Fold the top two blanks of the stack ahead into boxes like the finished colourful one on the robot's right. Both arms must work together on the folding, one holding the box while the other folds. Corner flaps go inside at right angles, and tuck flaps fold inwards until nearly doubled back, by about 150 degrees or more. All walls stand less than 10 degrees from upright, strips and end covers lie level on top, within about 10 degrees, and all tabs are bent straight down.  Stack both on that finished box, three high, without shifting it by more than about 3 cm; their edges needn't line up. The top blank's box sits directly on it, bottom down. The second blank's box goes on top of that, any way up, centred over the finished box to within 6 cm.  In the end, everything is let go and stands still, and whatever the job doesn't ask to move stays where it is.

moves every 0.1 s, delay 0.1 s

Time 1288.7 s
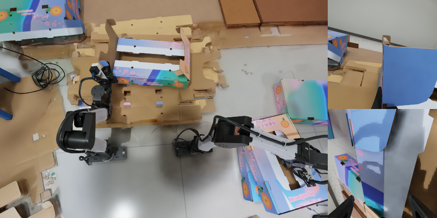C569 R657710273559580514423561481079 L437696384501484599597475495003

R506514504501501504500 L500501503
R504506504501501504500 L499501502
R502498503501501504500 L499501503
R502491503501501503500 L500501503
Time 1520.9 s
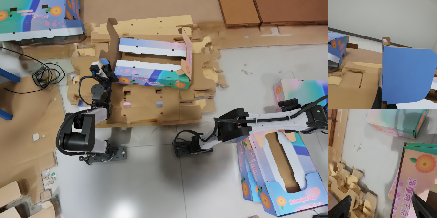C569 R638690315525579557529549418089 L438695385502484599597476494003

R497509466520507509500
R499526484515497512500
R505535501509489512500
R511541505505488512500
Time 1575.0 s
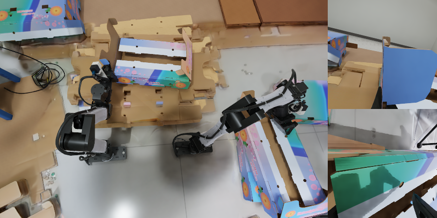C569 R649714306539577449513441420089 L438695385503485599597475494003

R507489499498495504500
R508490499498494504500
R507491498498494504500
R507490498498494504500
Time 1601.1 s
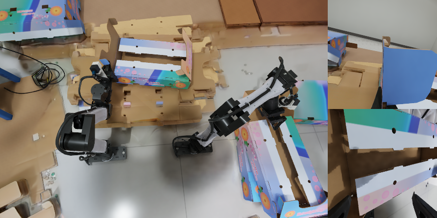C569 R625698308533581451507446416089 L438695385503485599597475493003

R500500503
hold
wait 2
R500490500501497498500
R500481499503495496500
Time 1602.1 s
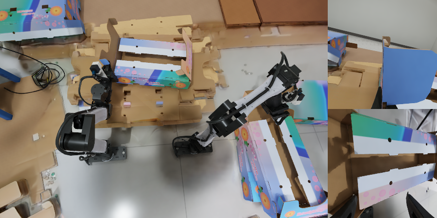C569 R626688310543579456509448415066 L438695385503485599597475493003

R512467525502491486483
R515484532500493490490
R516496530499495494500
R516504533499495495494
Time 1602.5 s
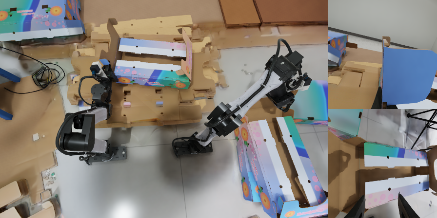C569 R629677319558573465510450414046 L438695385503485599597475493003

R515504535500496494494
R512502532500496494500
R512504532501497493495
R513506533501497493495
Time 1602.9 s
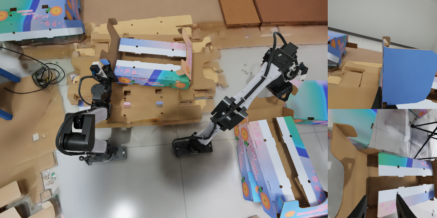C569 R634679331563571468513449415039 L438695385503485599597475493003

R512506530501497493500
R512510527501497494500
R511511522500498494500
R508514518499498496500
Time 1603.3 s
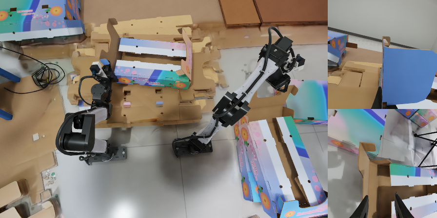C569 R638681342570566474513452413036 L438695385503485599597475493003

R506518514497498498500
R505518511497498499500
R505516508496499499500
R504514505496499500500
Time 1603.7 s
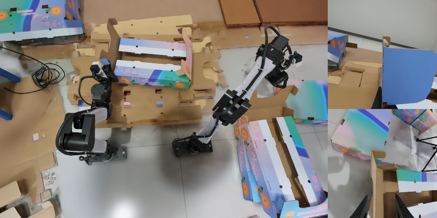C569 R640684348573564476513453413036 L438695385503485599597475493003

R503514505496499500500
R503514504496499500500
R503514505496499499500
R503515505496499500500
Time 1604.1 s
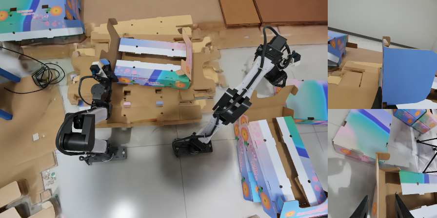C569 R641686350575562477512452413036 L438695385503485599597475493003

R502513502496499500500
R501511500496500501500
R501509499496500501500
R501507499496500501500
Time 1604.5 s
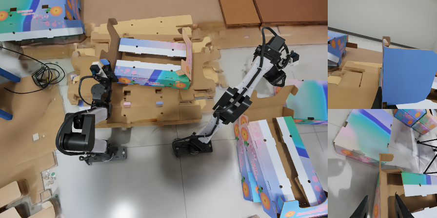C569 R642688352575561476512452413036 L438695385503485599597475493003

R500506498497499501500
R500505498497499501500
R500504498
R500502499
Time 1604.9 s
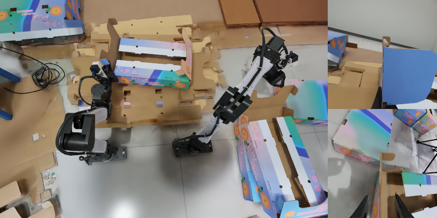C569 R642689352575562475513450414036 L438695385503485599597475493003

R500502499
hold
hold
hold
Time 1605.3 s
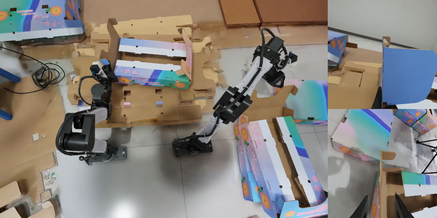C569 R642690351575562475513449415036 L438695385503485599597475493003

hold
R506504498
R512509496
R516513493
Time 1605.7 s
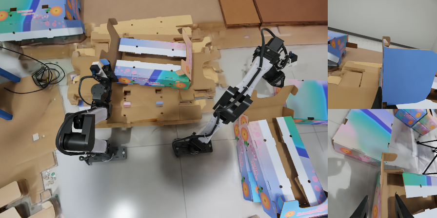C569 R642690352575561476513450415036 L438695385503485599597475493003

R518514490500500501500
R518515490501500502495
R517516491501499503495
R517516493501499503500
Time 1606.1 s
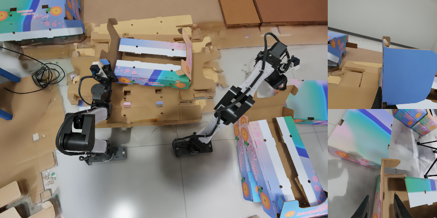C569 R649695350576560475511450414032 L438695385503485599597475493003

R517518493501499503500
R511515496500499503487
R505513498499499504487
R502509501500499503494
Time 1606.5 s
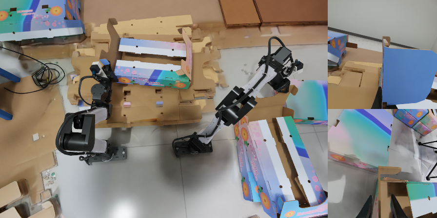C569 R653698348576560476511451414022 L438695385503485599597475493003

R502508501
R502507500
R502507500
R502506500500499502494
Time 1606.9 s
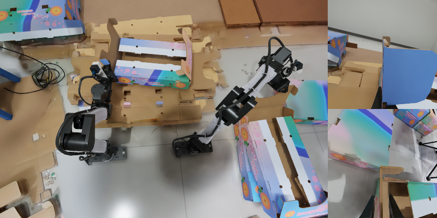C569 R653698348576561476512451414019 L438695385503485599597475493003

R502504500500500502494
R501502500
hold
R500497500
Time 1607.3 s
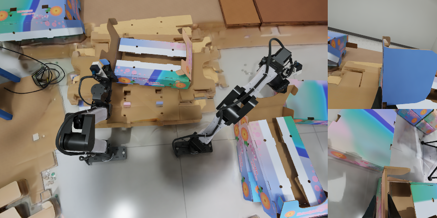C569 R654701348575562476514451414013 L438695385503485599597475493003

R500495499
R500495500
R500495500
R501495500
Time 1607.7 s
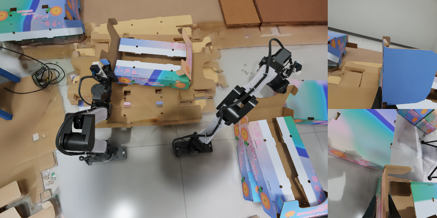C569 R653701348574563476514450414013 L438695385503485599597475493003

R501496500
R500496500
R500497500501500499494
R500498500500500499494
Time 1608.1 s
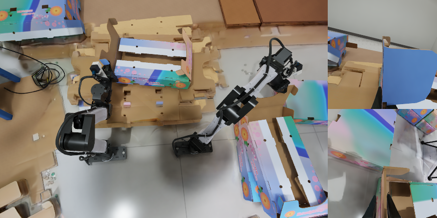C569 R654700348574562476514451414011 L438695385503485599597475493003

hold
hold
hold
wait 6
R499500500500500500495
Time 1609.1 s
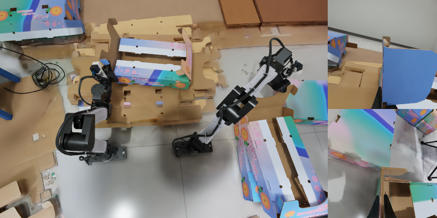C569 R654700348575562476513451414005 L438695385503485599597475493003

R499500500500500500495
hold
hold
hold
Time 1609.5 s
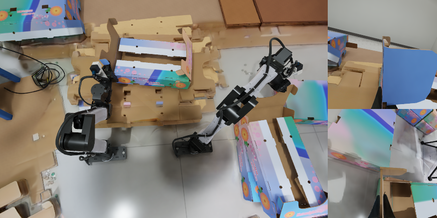C569 R654700348575562476513451414003 L438695385503485599597475493003

R499498497502500500498
R500497495503500501498
R499496493505499501498
R500494492506499501498
R500491486511499502498
R502488481515499503498
R502486477518499503498
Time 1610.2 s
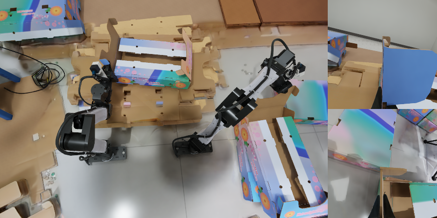C569 R654698346574564481514458410003 L438695385503485599597475493003

R502487475519499504498
R501491477519498504498
R501494478520498504498
R500496478520498505498
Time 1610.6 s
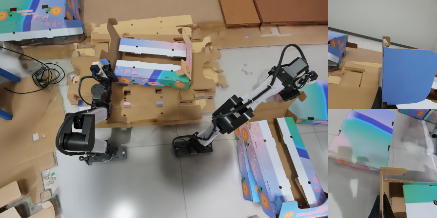C569 R656692337573568494513477404003 L438695385503485599597475493003

R500498479520497505498
R499501487514497504498
R499503490513497504498
R499504491513497504498
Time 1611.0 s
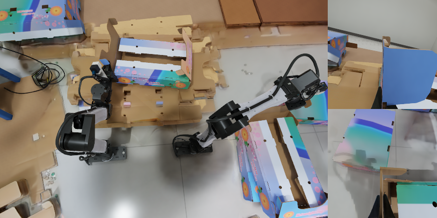C569 R657690329572570506513495401003 L438695385503485599597475493003

R499504490513498504498
R498504493510498504498
R498505495509498503498
R498505496509498503498
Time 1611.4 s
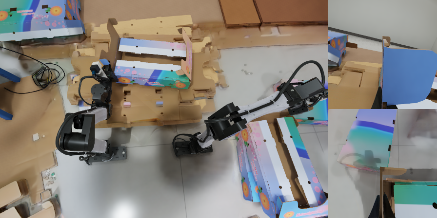C569 R657689325570570513514505401003 L438695385503485599597475493003

R498504495509498503498
R499505495509498503498
R498505495509498503498
R498505496508498503498
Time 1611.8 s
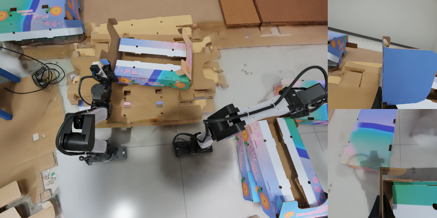C569 R658689323569569519514513402003 L438695385503485599597475493003

R498505499506498503498
R497505501504498502498
R497504502504498502498
R497505502503499502498
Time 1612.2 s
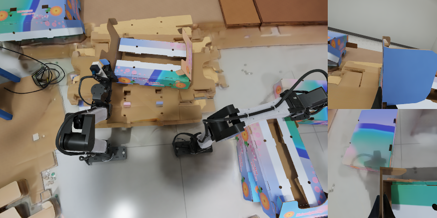C569 R658689321569569521514516402003 L438695385503485599597475493003

R498505502503499502498
R498505502502499502498
R498505502502499502498
R498504502
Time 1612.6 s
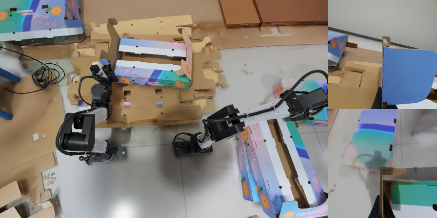C569 R658689321569569522514518403003 L438695385503485599597475493003

R498504502
R498503502
R499503501
R499502500
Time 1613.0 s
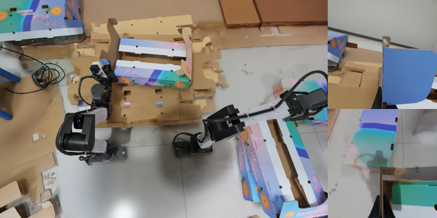C569 R658690322568569524514519403003 L438695385503485599597475493003

R499502500
R499502500
R499502500
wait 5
R501502492506499501498
R502502484512499502498
R502504479516499503498
R503505480518499503498
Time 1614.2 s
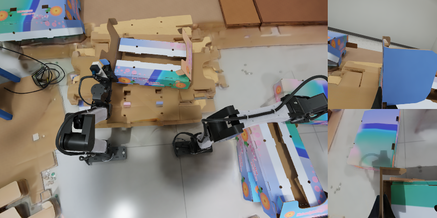C569 R658690319567568530514528405003 L438695385503485599597475493003

R503506482518499503498
R503507483519499504498
R503508484519499504498
R503509486519499504498
